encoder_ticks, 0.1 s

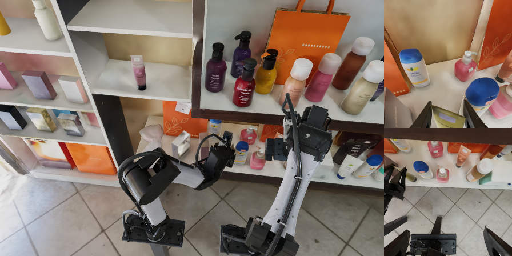R joints -22 63 92 -92 -9 -20, 191 -225 312, 49 -2 -87, 1 -100 3, 92. L joints -48 87 31 36 -29 -9, 331 -64 143, 92 -29 -28, -31 -95 -1, 37. Camera -287 19 955, 65 7 -76, 11 -99 1
1800,2760,3096,1005,1945,1820,92,1500,3034,2405,2458,1720,1951,37

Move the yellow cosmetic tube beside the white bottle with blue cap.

1800,2760,3096,1005,1945,1820,92,1495,3027,2372,2486,1700,1940,33
